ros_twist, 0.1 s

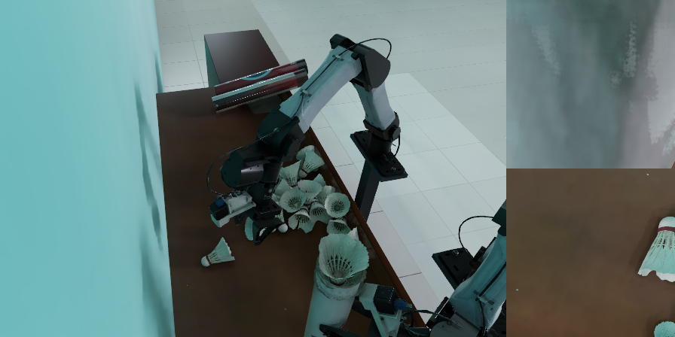R 441 -7 187, 30 20 -93, 36 -93 -8, 77. L 347 248 250, 74 -66 -7, -67 -75 2, 66. Camera 552 524 875, -17 -72 -68, -97 23 0

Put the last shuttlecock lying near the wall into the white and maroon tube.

right_twist: {linear: {x: 0.055, y: -0.075, z: -0.105}, angular: {x: -0.19, y: 0.37, z: -0.18}}
right_gripper: {position: 0.076}
left_twist: {linear: {x: 0.000, y: 0.000, z: 0.000}, angular: {x: 0.00, y: 0.00, z: 0.00}}
left_gripper: {position: 0.059}
